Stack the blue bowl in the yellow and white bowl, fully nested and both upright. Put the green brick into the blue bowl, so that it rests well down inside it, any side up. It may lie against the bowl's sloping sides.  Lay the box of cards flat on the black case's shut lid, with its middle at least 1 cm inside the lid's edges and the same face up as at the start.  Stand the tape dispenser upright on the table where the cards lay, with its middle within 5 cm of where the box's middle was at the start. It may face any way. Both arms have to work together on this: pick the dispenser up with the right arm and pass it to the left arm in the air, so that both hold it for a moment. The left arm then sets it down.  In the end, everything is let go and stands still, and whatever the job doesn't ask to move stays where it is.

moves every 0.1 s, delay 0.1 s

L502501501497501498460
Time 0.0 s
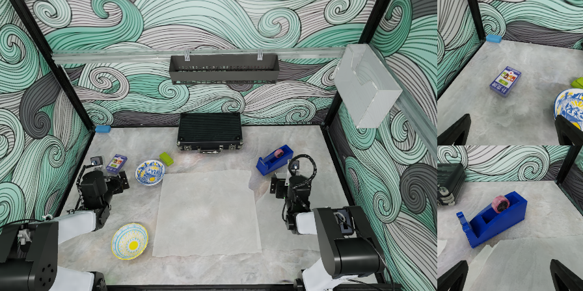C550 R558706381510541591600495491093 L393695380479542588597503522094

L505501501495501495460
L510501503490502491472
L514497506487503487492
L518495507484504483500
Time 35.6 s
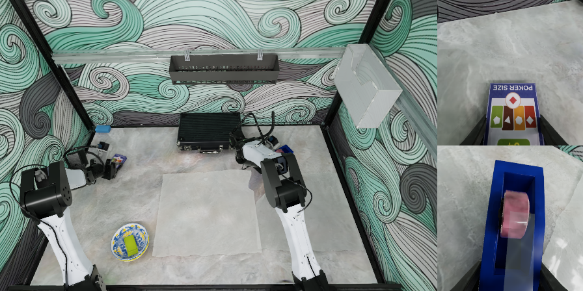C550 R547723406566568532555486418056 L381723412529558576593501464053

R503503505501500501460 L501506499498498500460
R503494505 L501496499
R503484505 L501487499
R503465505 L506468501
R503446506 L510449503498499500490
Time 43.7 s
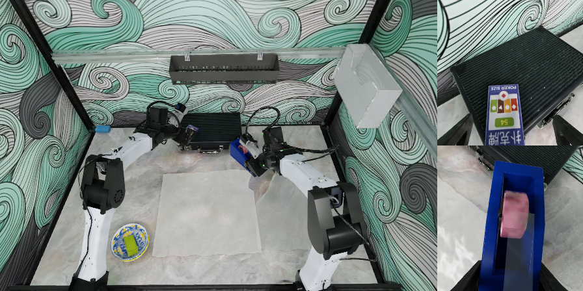C550 R524697391466578552574488566056 L460693434550557566579501439090

R460489500504469515490 L502504463496518502500
R459493496502468515490 L505503459496520502500
R461493496502470515490 L504504462496518502500
R460492495501469516490 L504498460498520501500
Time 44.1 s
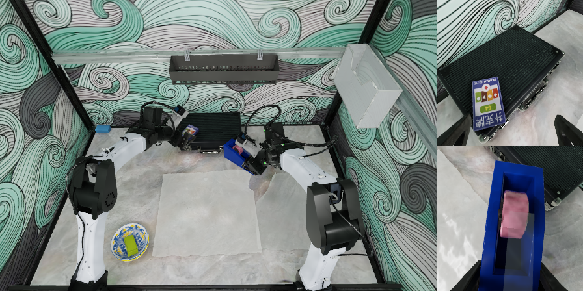C550 R521696391457578545560488579056 L461689424560557556567501426092

R460491493501468516490 L504497457498521501500
R461490494501471517490 L503501460497519501500
R461491491500470517490 L504500457497520501500
R461492488499468518490 L505500455496521501500
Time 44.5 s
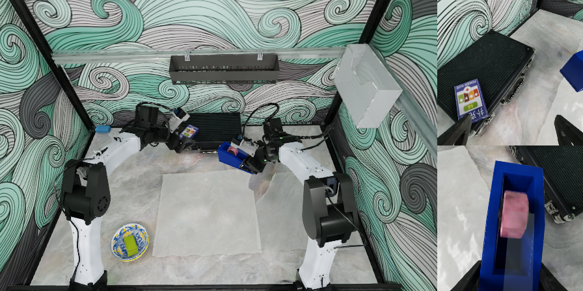C550 R517695391450579535544488589056 L463683414570556545553502415092

R462492489498471518490 L504504458495518501500
R462493487497471519490 L505503456496520501500
R463493485496472519490 L507502452496522501500
R464493486496475520490 L506505457495519501500
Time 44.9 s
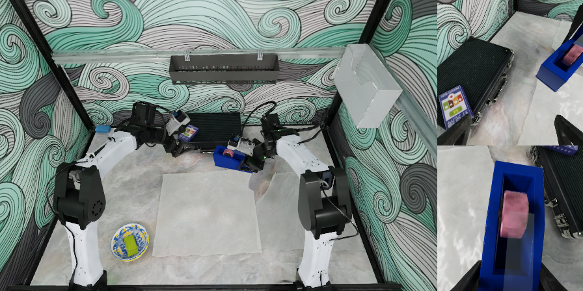C550 R514695390445580524525488596056 L465678405576555533538504408092

R465493485496477520490 L507505459495519501500
R465493484495480520490 L508505462495518500500
R465493486494481521490 L510504464496518500500
R466493487494484521490 L509501470497516500500
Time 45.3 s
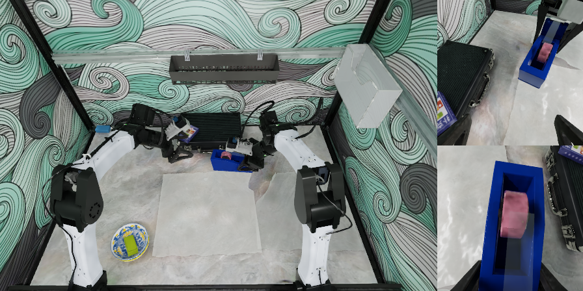C550 R513695389443581516511488599056 L466677395580557520523502403092

R467493488494487521490 L510502475497514499500
R469493488494490521490 L510504479497513499500
R469492490494491521490 L510509481496512499500
R469492491494492522490 L509512483495511500500
